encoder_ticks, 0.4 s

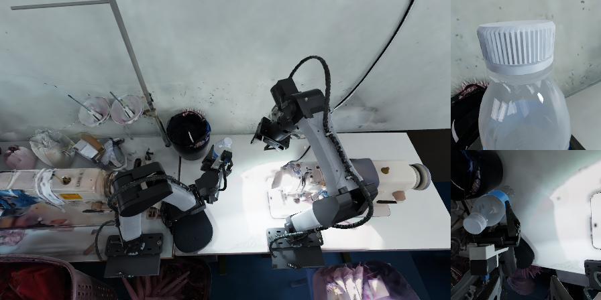R joints 16 81 97 -91 -21 37, 230 -157 284, 12 41 -90, -28 -86 -43, 48. L joints -66 108 36 71 -53 22, 292 -30 159, 98 -22 0, -20 -90 -38, 59. Camera -192 -27 924, 54 -3 -84, -5 -100 0
2235,2973,3150,1012,1810,2466,48,1302,3279,2459,2861,1445,2297,59

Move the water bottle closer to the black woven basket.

2183,2953,3136,974,1783,2374,48,1394,3497,2831,2615,1337,2009,48
